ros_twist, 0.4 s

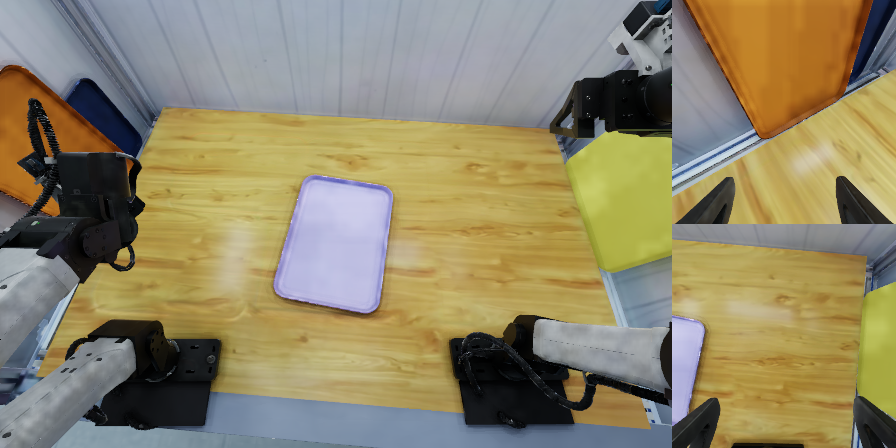R 279 -355 299, 45 1 -89, 1 -100 -1, 94. L 234 421 147, 48 68 -55, 81 -59 -3, 71. Camera -33 0 615, 45 0 -89, 0 -100 0

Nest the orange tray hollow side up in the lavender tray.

right_twist: {linear: {x: 0.000, y: 0.000, z: 0.000}, angular: {x: 0.00, y: 0.00, z: 0.00}}
right_gripper: {position: 0.094}
left_twist: {linear: {x: 0.000, y: 0.050, z: 0.017}, angular: {x: 0.09, y: -0.11, z: 0.20}}
left_gripper: {position: 0.075}
